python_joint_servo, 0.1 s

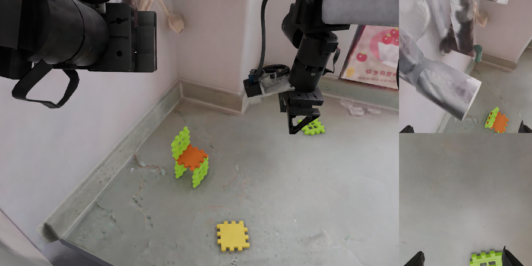R joints 11 127 105 -68 -6 -82, 418 -129 66, -1 11 -99, 100 5 0, 69. L joints -24 53 65 -48 -19 -12, 274 170 314, 84 -1 -55, -2 -100 -1, 92. Camera -67 40 494, 71 4 -70, 4 -100 -2
right.servo_j([0.195, 2.209, 1.838, -1.193, -0.097, -1.424])
right.gripper.move(0.069)
left.servo_j([-0.421, 0.921, 1.131, -0.837, -0.328, -0.208])
left.gripper.move(0.092)

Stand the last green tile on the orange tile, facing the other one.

right.servo_j([0.186, 2.294, 1.949, -1.228, 0.132, -1.548])
right.gripper.move(0.070)
